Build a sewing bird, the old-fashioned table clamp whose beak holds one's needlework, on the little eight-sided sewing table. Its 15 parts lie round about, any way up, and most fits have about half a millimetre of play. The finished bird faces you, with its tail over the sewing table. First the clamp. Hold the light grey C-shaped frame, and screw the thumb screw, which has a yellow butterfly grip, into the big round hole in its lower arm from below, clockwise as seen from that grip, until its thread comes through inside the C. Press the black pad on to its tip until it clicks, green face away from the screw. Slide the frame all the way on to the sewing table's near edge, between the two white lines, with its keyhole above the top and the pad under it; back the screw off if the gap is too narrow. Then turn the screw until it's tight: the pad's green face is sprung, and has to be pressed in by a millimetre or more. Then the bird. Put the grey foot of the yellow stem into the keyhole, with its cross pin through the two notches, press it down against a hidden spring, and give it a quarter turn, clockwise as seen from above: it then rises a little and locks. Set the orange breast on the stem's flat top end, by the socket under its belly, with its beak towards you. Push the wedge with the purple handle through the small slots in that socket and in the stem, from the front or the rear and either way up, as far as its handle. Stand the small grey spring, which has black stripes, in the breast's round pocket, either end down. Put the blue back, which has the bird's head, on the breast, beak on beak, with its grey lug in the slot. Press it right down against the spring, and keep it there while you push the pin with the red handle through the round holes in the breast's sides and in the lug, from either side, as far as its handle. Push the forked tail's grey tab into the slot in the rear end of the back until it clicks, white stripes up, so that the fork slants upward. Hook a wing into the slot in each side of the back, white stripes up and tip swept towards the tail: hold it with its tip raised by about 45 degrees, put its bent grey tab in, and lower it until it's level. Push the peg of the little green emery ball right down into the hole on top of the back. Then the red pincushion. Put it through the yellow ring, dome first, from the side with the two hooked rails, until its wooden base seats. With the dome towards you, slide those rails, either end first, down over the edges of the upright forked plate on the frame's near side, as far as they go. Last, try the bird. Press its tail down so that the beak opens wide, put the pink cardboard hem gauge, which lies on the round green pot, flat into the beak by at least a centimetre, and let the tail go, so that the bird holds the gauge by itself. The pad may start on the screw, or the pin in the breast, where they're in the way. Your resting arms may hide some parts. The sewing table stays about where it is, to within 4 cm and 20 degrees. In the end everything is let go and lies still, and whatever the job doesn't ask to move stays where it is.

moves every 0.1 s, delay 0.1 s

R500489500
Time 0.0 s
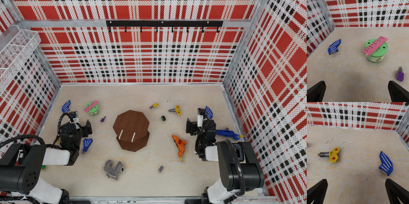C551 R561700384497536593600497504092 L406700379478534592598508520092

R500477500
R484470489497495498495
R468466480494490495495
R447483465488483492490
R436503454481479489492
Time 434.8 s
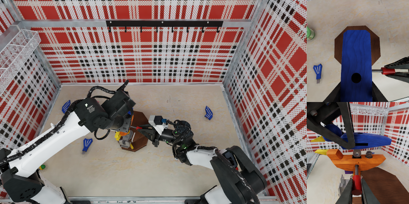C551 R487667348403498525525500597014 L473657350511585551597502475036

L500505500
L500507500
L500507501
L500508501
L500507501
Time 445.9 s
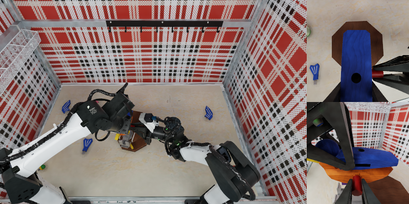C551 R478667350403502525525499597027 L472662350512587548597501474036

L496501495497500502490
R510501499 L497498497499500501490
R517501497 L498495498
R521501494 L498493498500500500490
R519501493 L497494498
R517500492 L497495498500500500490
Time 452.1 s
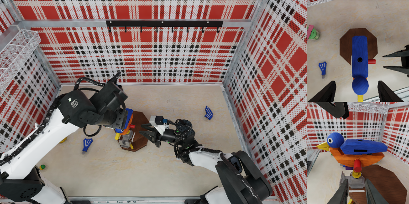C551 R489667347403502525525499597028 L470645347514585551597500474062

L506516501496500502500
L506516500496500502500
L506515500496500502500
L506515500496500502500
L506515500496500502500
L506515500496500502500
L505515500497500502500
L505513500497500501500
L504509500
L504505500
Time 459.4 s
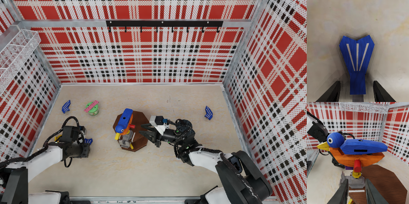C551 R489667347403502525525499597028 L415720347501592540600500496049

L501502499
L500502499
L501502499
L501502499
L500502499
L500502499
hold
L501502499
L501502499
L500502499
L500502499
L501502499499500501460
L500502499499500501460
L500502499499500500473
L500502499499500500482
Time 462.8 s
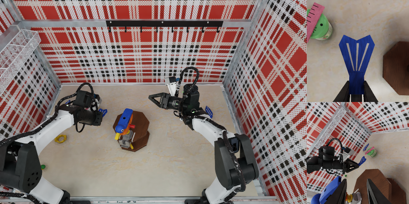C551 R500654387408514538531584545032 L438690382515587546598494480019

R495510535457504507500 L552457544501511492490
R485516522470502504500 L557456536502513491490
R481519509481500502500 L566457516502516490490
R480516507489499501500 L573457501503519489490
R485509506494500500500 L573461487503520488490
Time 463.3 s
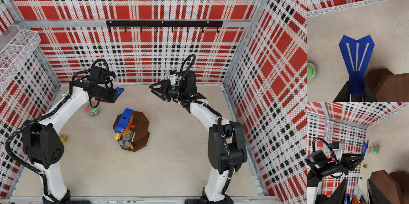C551 R498656396409521535526596512032 L461673400532581549592486464019

R491503506 L571463481504520488490
R495501506 L557470483503517490490
R495501505 L545475487503514492490
R495501505 L526484493501509494490
R495501505 L513491495500505497490
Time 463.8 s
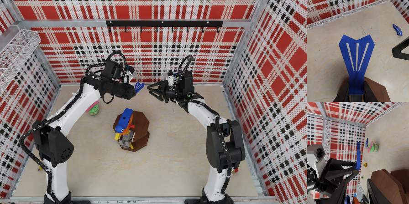C551 R497657397409522535526596509032 L482662395550574545581478446019

R495501505 L506494497500503498490
R495501505 L505494498
R495501505 L505493498501502498490
R495502504 L505493498501502498490
R496503502 L505493498501502498490
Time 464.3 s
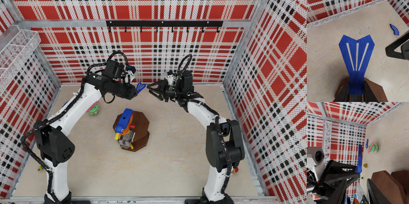C551 R496657398409522535527596510032 L482663395550575544581477446019

R498503501 L505493498501502498490
L505493498501502498490
L505493499501502498490
L504493499
L503495499
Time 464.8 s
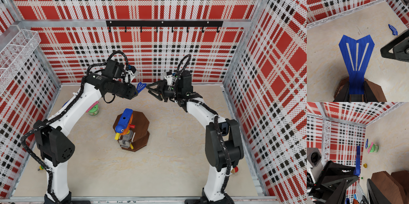C551 R496657398409522535527596509032 L483661395552574544580477445019

L502499499
hold
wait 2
R494500503502499499500
R488500506503499497500
R484502507503499497500
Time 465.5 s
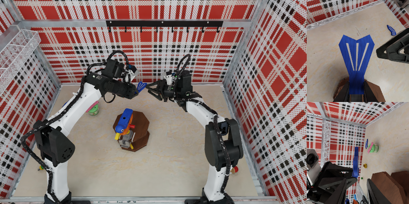C551 R494657399409522535527596510032 L484661394552574543580476444019

R484504506502500497500
R490505504
R493505505
R495504505
R494503505
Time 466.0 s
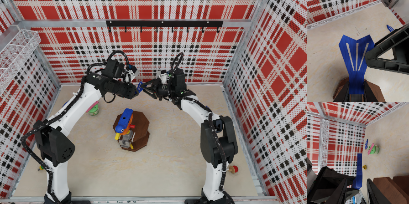C551 R489658401409524535529595511032 L484661394552574543580476444019

R494503504
R494502503
R494502503
R496501503
R498500502
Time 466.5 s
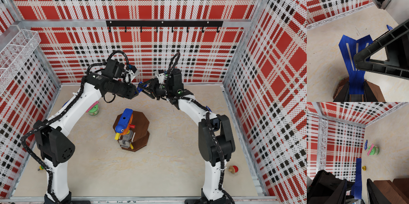C551 R486659402409524534530595511032 L484661394552574543580476444019

hold
hold
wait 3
R501499501501500500468
R501499501501500500468
R501499501501500500488
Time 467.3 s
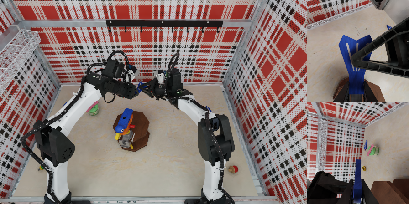C551 R486660402410525535530595510007 L484661394552574543580477444019

R500499500502500500494
R500499500502500500494
R500499500502499500494
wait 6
L500499500500500500514
L500500500500500500514
L500500500500500500512
hold
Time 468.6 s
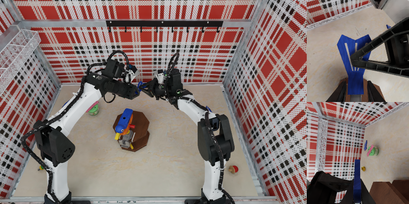C551 R486659402409524535530594513006 L484661394552573543579476444032

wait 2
L493493496
L487485492
L482478487
L479470483
L482468485
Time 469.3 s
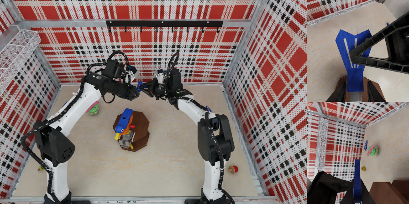C551 R486659402409524534530594514006 L482661392551576541580476444032

L486471489503500499500
L491479492503500499500
L493487494
L493489495
L493489495
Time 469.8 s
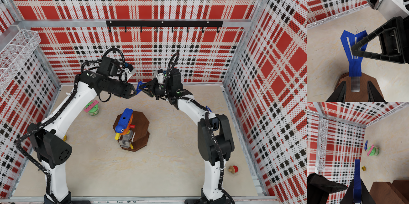C551 R486659402409524534530595513006 L480656391552574542580476444032

L493489495
L493489495
L493489495
L493489495
L493489495
L493489495
L494490495
L496493496
L498499498
L499504499
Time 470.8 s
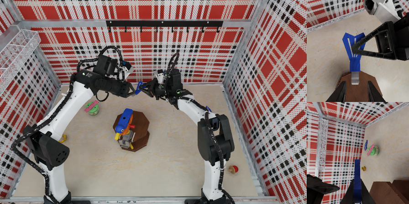C551 R486659402409524534530595512006 L479652389553573544579476444032

L500505500
L500505500
L500505500
L500505500
L500505500
L500505500
L500505500
L500505500
L500505500
L500504500
L500503501
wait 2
R497498492503495502495 L497502496494498495500
R494497484507489505495 L494502491489497491500
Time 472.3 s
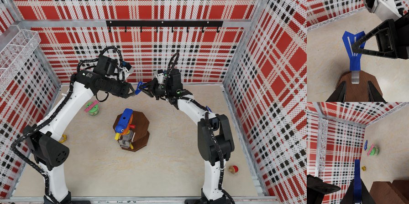C551 R486659402409524534530595512006 L479653389553573543579476444032

R490496472512480508495 L488501482480493482500
R486494462516473510495 L484496473474490475500
R486490463518473510494 L484491467470488470500
R488490468517476509494 L487486467469488467500
R491495478513483506494 L491486469468488466500
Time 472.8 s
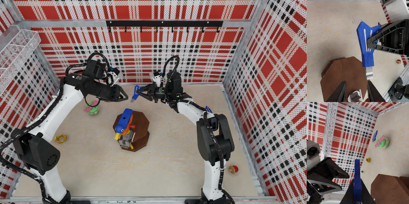C551 R482657392402512514515594530007 L470656380566570528575442468032

R494501485508489504494 L493487470468489465500
R496506491504493502494 L493488470467489465500
R497508494503496501494 L492486470467489465500
R497508495502497500494 L492483473470489466500
R497509496 L492482476472490468500
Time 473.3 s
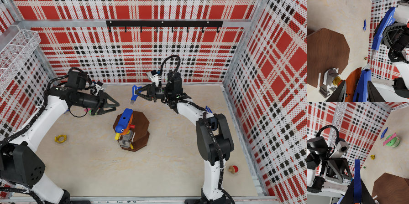C551 R482655390401508507510593537007 L463657367585549517548413513032

R497509496 L495482481477493473500
R497509496 L497483487482495477500
R497509496 L500485494489498484500
R497509496 L502488498494499490500
R497508497 L503489501498501494500
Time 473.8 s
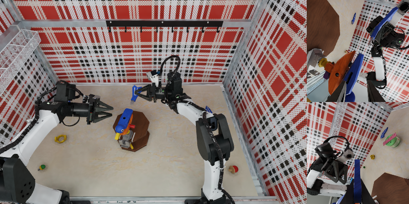C551 R481656389400508506510592537007 L460655362593532517524410536032

R498506499 L502492500499501496500
R500503500 L502494500500501497500
L502495500
L501496500
L501496499
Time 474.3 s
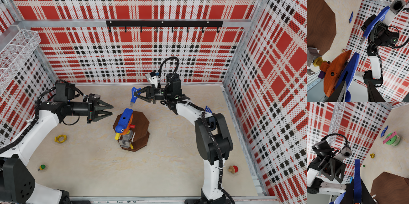C551 R481657389400508505509592537007 L460654362594530517522410537032

L501496499
L501497499
L501497499
L501497499
L501496499
L501496499
L501496500
L501497500
L501497500
L501497500
L501497500
L501498500
L501498500
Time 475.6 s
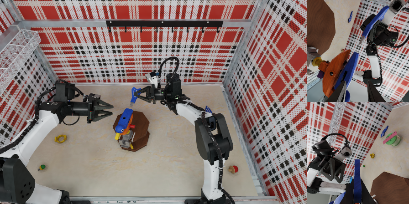C551 R481657388400508505509592538007 L461653362594529516521409537032

hold
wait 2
R499501497498500500494
R498501494
R498500494
R497496493497500501494
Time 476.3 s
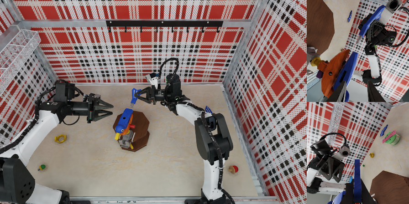C551 R481660388400509505510593536007 L461653362594529516521409537032

R496492491497501501494
R496491491
R497488493
R498483496
R499481498502501502494
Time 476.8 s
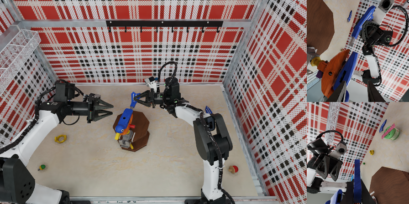C551 R480663386400509504510594532007 L461653362594528516521409537032

R500481498502501502494
R500481498502501502494
R499482497
R500482497
R500483497
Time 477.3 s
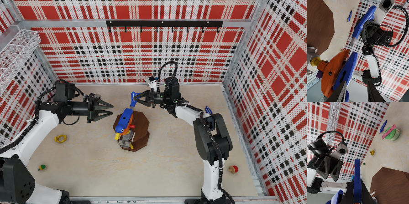C551 R480662386400509504509594532007 L461653362594528516521409537032

R500483497
R500483497
R500483497
R500483497
R500483497
R500483497
R500485498
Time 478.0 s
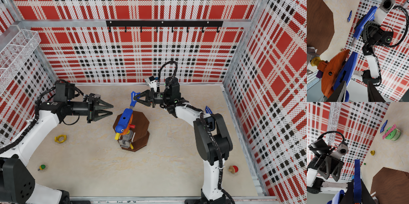C551 R480660386400508504509594532007 L461653362594528516521409537032

R499490499
R499497500
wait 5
R499500500
R499500499
R498500499
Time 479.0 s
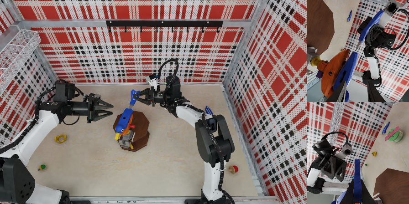C551 R480658385400507505509594533007 L461653362594528516521409537032

R499500498
hold
hold
hold
hold
hold
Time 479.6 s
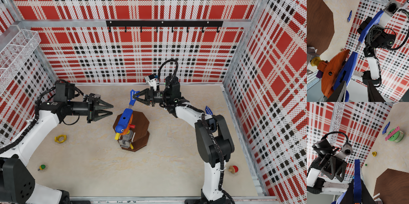C551 R479658385400507505509594533007 L461653362594528516521409537032

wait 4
R500501499
R499500498
R499500497499500499494
R499499497
R499500495
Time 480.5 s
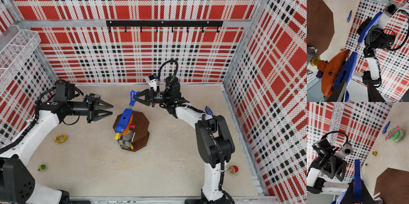C551 R479657384400507505509594533007 L461653362594528516521409537032

R498502495
R498504493
R497504492
R497503491
R497501492
